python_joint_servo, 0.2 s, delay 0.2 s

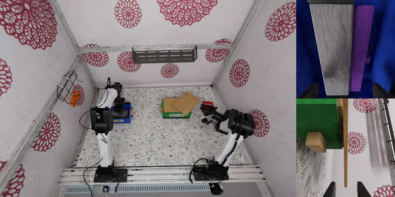R joints -28 127 46 78 -71 -90, 434 -357 98, 73 68 0, 1 0 100, 30. L joints -2 130 117 -75 2 -93, 443 278 80, 2 -4 -100, 100 -1 2, 77. Camera -115 52 888, 64 1 -77, -2 -100 -3
right.servo_j([-0.497, 2.213, 0.810, 1.365, -1.235, -1.576])
right.gripper.move(0.030)
left.servo_j([-0.035, 2.276, 2.034, -1.314, 0.033, -1.618])
left.gripper.move(0.077)

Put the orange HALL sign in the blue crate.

left.servo_j([-0.030, 2.089, 1.947, -1.279, -0.103, -1.731])
